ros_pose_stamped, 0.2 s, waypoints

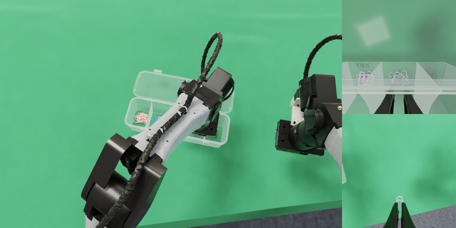R 253 -278 108, 15 -6 -99, -31 -95 0, 7. L 349 -72 33, 14 -4 -99, -32 -95 -1, 16. Camera 63 33 797, 40 -5 -91, -12 -99 0
right_pose: {position: {x: 0.2528, y: -0.2783, z: 0.1083}, orientation: {x: 0.984, y: -0.159, z: 0.081, w: 0.015}}
right_gripper: {position: 0.0069}
left_pose: {position: {x: 0.3487, y: -0.0720, z: 0.0326}, orientation: {x: 0.984, y: -0.164, z: 0.073, w: 0.009}}
left_gripper: {position: 0.0156}

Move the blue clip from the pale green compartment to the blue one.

right_pose: {position: {x: 0.2526, y: -0.2782, z: 0.1081}, orientation: {x: 0.984, y: -0.159, z: 0.080, w: 0.015}}
right_gripper: {position: 0.0000}
left_pose: {position: {x: 0.3506, y: -0.0726, z: 0.0247}, orientation: {x: 0.984, y: -0.164, z: 0.071, w: 0.010}}
left_gripper: {position: 0.0148}
